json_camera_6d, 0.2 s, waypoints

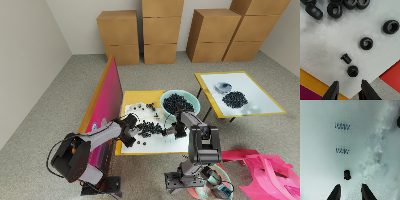R 180 241 841, -3 67 74, -22 -73 65, 31. L -133 279 807, 8 62 78, 69 53 -50, 35. Camera 831, 0 -68 -74
{"right": {"position": [0.180, 0.241, 0.841], "rotation": [-0.975, 0.144, -0.172, -0.222, -0.726, 0.651], "gripper": 0.031}, "left": {"position": [-0.133, 0.279, 0.807], "rotation": [0.723, -0.576, 0.381, 0.685, 0.534, -0.495], "gripper": 0.035}}

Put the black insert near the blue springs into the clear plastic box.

{"right": {"position": [0.180, 0.244, 0.838], "rotation": [-0.973, 0.147, -0.176, -0.228, -0.710, 0.666], "gripper": 0.031}, "left": {"position": [-0.133, 0.279, 0.807], "rotation": [0.726, -0.566, 0.391, 0.684, 0.531, -0.501], "gripper": 0.034}}
